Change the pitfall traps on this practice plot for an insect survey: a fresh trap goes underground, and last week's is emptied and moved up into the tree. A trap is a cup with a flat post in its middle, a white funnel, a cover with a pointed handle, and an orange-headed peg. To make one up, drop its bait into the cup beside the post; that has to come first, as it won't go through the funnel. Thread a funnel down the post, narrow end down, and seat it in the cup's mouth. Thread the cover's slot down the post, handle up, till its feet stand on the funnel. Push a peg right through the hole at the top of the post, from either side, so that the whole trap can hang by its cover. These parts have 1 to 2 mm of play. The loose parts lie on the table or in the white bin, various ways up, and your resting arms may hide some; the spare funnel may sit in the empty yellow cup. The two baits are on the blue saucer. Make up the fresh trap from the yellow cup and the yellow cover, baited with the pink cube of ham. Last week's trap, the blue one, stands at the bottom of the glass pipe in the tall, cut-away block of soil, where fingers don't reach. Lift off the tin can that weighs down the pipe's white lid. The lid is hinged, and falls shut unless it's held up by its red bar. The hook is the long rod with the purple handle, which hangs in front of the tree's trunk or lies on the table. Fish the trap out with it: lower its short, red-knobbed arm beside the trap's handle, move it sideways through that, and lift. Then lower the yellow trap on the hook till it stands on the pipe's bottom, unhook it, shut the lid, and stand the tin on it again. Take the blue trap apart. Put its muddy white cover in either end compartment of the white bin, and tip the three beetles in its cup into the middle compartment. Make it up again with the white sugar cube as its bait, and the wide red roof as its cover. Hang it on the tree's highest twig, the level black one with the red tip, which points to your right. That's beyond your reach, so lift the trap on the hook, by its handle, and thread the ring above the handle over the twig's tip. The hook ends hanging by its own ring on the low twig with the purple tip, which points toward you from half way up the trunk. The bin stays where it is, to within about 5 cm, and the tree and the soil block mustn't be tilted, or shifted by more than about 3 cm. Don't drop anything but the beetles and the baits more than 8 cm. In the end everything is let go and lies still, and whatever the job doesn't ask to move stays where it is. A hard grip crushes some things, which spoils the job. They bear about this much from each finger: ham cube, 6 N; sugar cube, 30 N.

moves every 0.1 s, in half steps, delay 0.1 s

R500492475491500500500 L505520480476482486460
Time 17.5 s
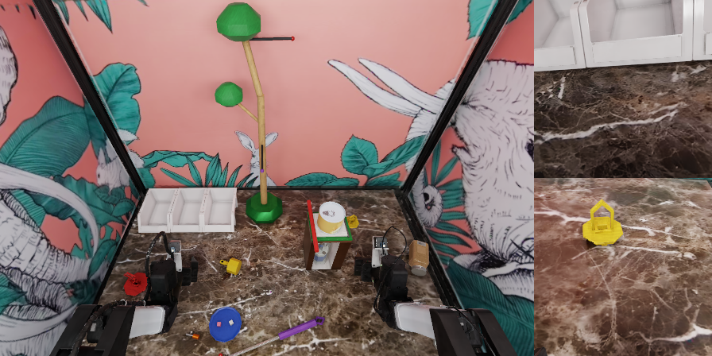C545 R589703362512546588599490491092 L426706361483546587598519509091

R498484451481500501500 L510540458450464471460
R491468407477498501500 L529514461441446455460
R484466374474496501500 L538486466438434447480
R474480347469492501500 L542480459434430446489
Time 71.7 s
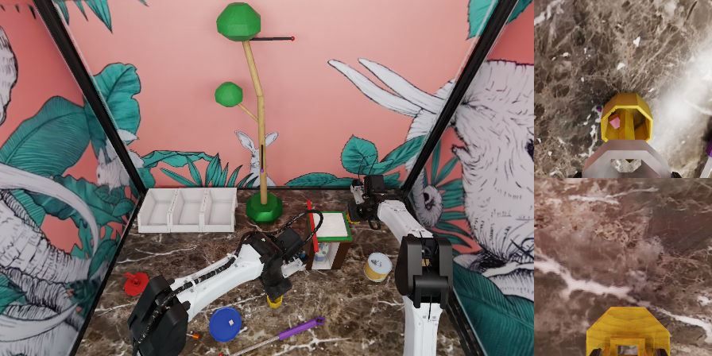C545 R585706405494587550599500512029 L507698332511599507551501414045

L503554502
L505552503
L506550506
L503554502
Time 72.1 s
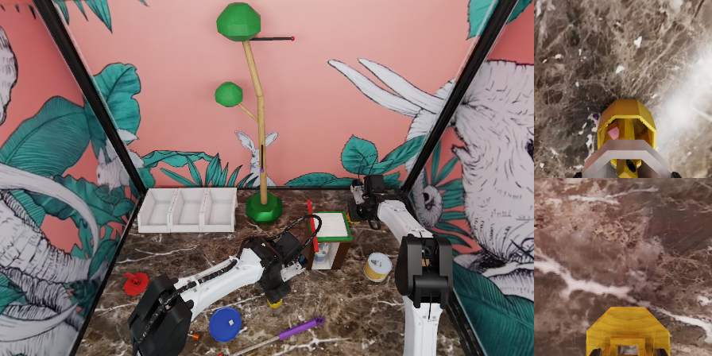C545 R585706405494587550599500512029 L507703332512599508551501414045

L502552501
L500548500
L498548499
L498550496
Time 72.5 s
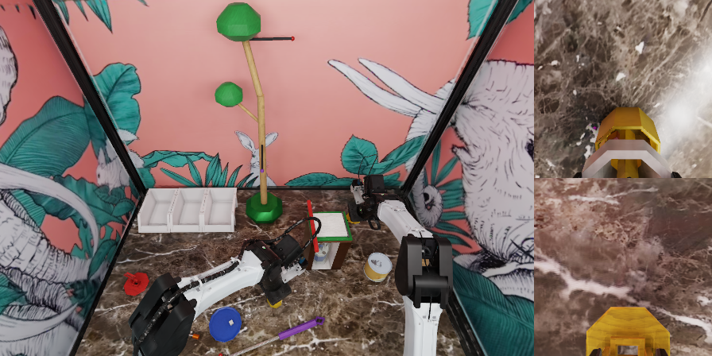C545 R585706405494587550599500512029 L508705332513599509551501414045

L496552495495500504490
L494550494494500506490
L496544495494500506490
L496538495497500505490
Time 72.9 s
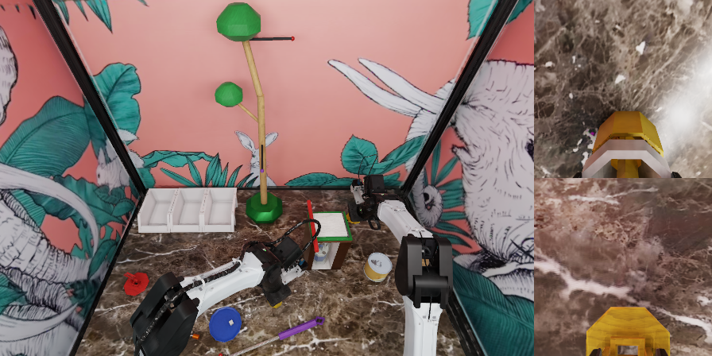C545 R585706405494587550599500512029 L508708332513599509551501414045

L496536495
L494534494
L494532494495500504490
L496528495495500504490
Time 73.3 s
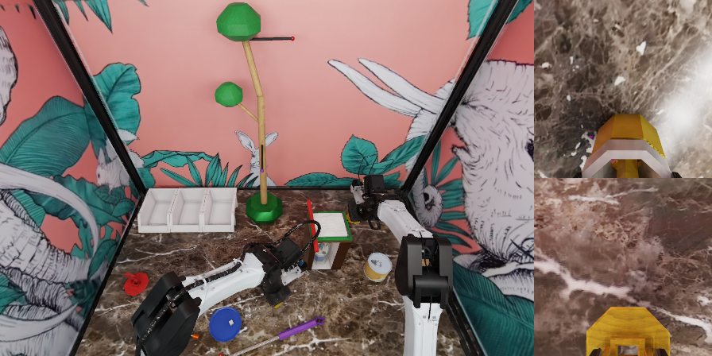C545 R585706405494587550599500512029 L508710332512599508551501414045

L497518498
L497516498
L497516498
L498516496
L498514496
L497514498
L497514498
L497514498
L498514496
L498514496
L498514496
L492496493495500504490
L488478489494500506490
L488458489494500506490
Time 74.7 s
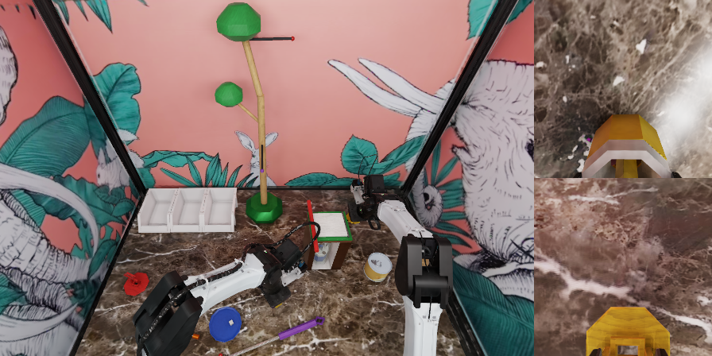C545 R585706405494587550599500512029 L508711332512599508551501414045

L488440489494500506490
L492424493
L497412498
L500412500502500497490
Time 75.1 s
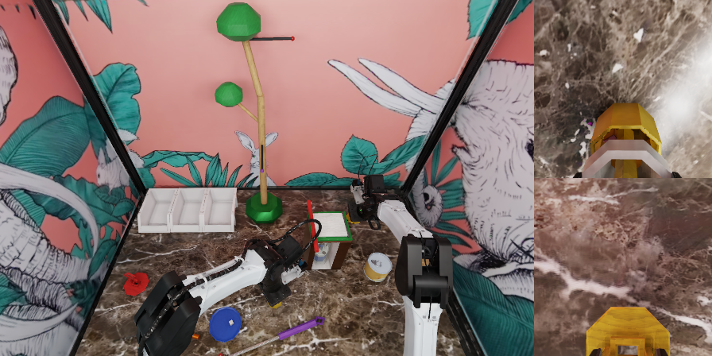C545 R585706405494587550599500512029 L507707331509600505551500414045

L500412500505500496490
L498436499
L497454498
L496468495
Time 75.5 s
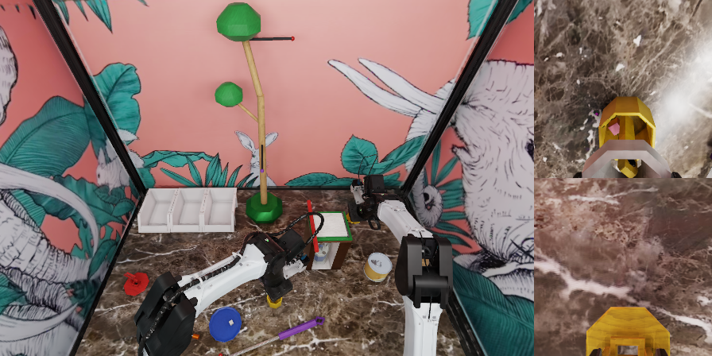C545 R585706405494587550599500512029 L508701332509599505551500414045

L497468498505500496490
L497468498505500496490
L498466499505500496490
L498466499505500496490
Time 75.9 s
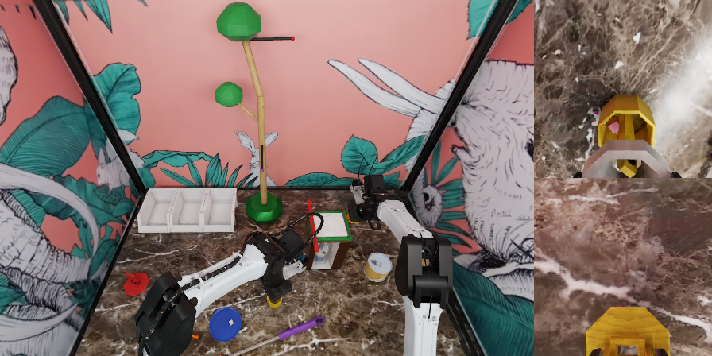C545 R585706405494587550599500512029 L507701331508600505551500414045

L498466499505500496490
L498466499505500496490
L498468499505500496490
L500472500505500496490
L502484501
L503494502
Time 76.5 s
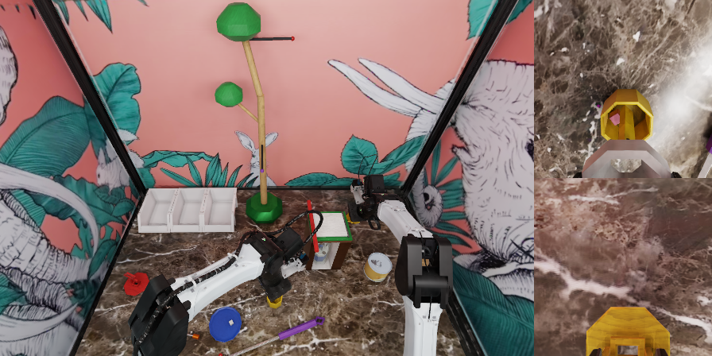C545 R585706405494587550599500512029 L507697331510599506551500414045

L503500502
L503500502
L503502502
L502504501
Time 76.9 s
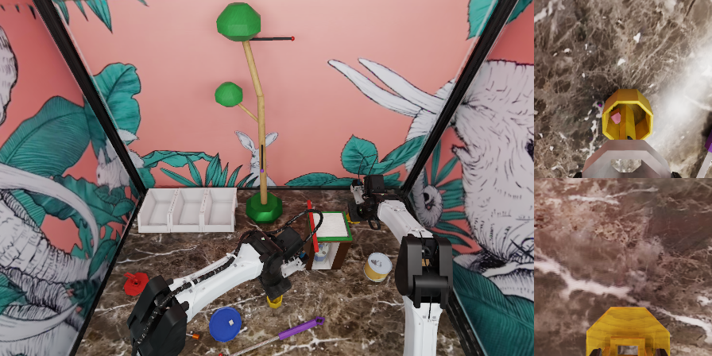C545 R585706405494587550599500512029 L507696331510599507551501414045

L502504501
L503504499
L503504499
L502504501
L500504500
L500504500
L502512501
L502520501
L502530501
L500540500
L497556498
L498562499
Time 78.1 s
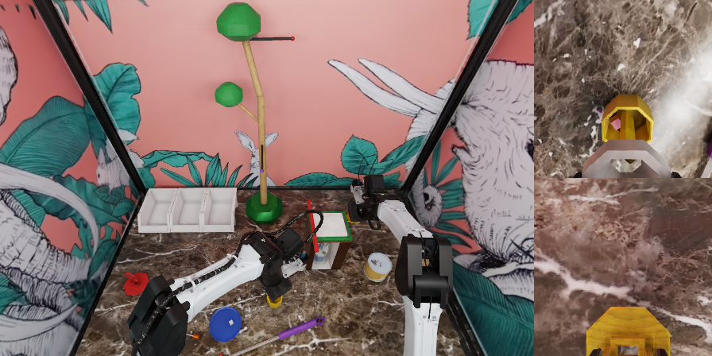C545 R585706405494587550599500512029 L508698332511599508551501414045

L500554500
L502550501
L502548501
L500548500
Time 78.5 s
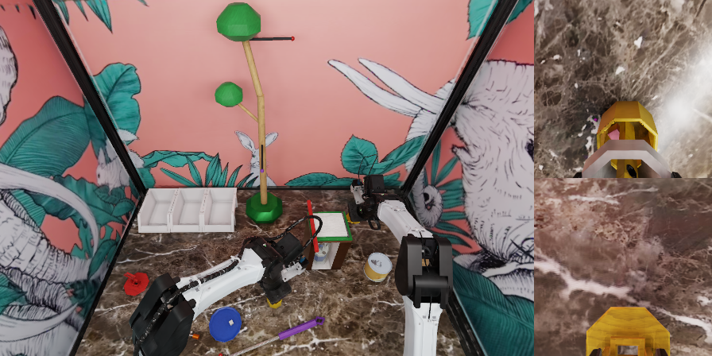C545 R585706405494587550599500512029 L507704332511599508551501414045

L498546499
L498540499
L497536498
L496538495
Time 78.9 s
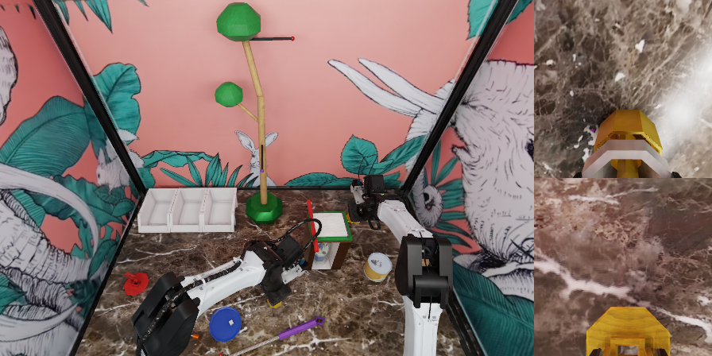C545 R585706405494587550599500512029 L508707332511599508551501414045

L492540493
L492540493495500504490
L494534494495500504490
L496528495
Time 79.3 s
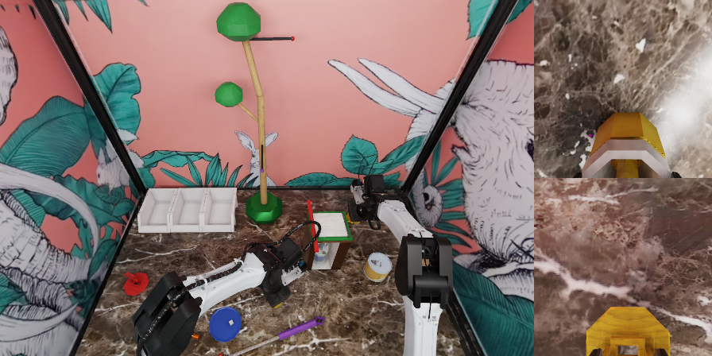C545 R585706405494587550599500512029 L508710332511599508551501414045

L494522494
L493520496
L494518494
L494516494
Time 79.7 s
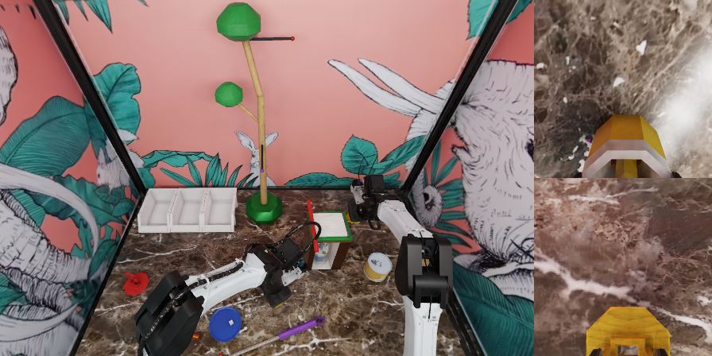C545 R585706405494587550599500512029 L508711332511599508551501414045

L492516493
L491516495
L491516495
L492516493
L491516495
L491516495
L492516493
L492516493
L489498491494500506490
L485480487493500508490
L485460487493500508490
L485442489494500506490
L493426496
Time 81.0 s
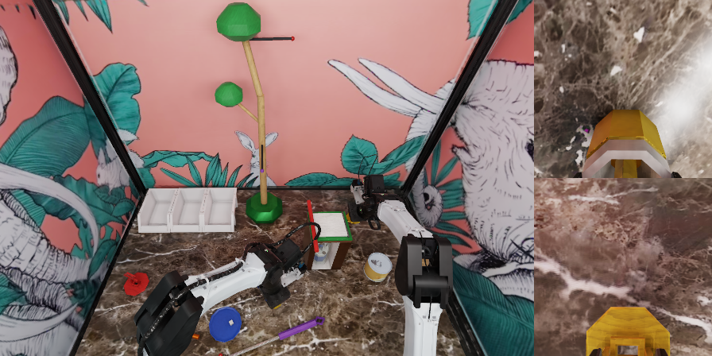C545 R585706405494587550599500512029 L506710330509599505551500414045

L498418499
L501414503502500497490
L502414504505500496490
L502436501505500496490
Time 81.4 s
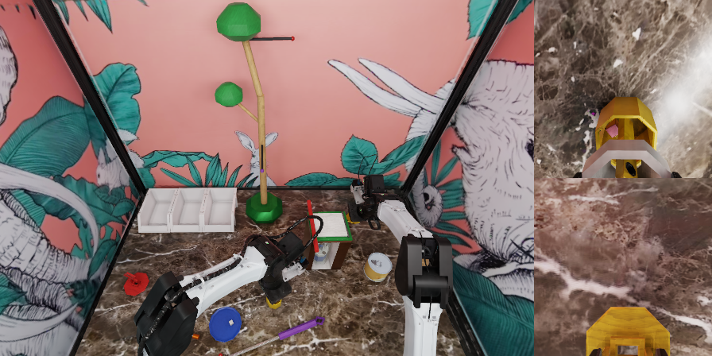C545 R585706405494587550599500512029 L507702331508600505551500414045

L498458499
L497474498
L497474498
L497474498
